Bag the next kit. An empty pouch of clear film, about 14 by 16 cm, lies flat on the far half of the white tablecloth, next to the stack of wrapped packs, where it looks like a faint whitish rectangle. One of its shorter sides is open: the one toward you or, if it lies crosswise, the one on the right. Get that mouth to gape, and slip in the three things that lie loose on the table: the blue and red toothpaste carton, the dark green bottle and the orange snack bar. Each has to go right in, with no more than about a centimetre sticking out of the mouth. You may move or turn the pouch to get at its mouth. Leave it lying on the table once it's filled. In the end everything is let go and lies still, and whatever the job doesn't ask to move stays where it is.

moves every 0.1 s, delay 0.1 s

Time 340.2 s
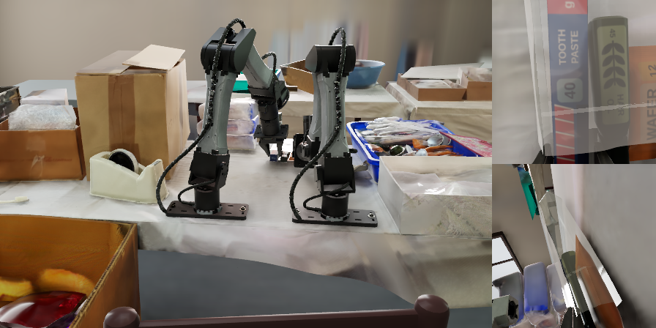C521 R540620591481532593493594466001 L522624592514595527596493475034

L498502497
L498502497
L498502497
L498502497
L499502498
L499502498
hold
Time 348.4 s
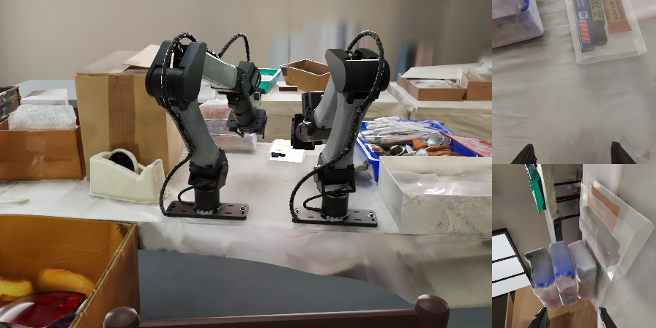C521 R537601579481532593493594466039 L505601570521578558594500466059

hold
hold
hold
hold
hold
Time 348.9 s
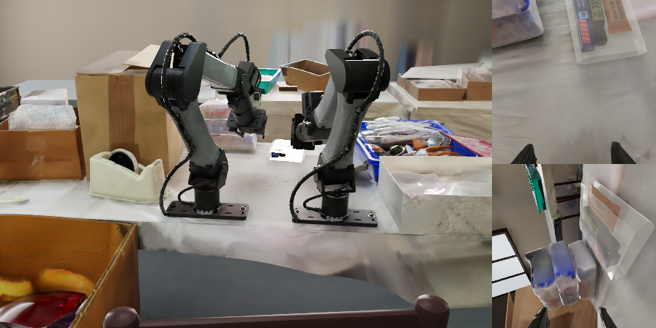C521 R537601579481532593493594466039 L505601570521579558594500466059

hold
hold
hold
hold
hold
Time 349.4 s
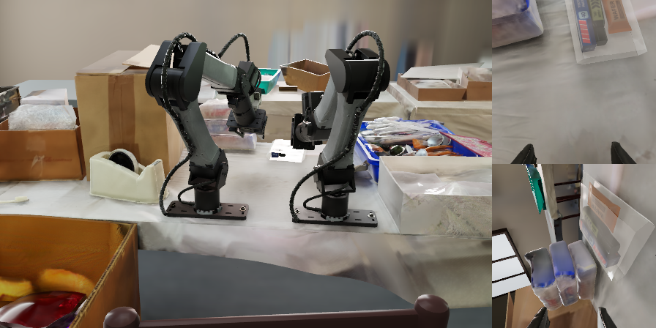C521 R537601579481532593493594467039 L505601570521579558594500466059

done
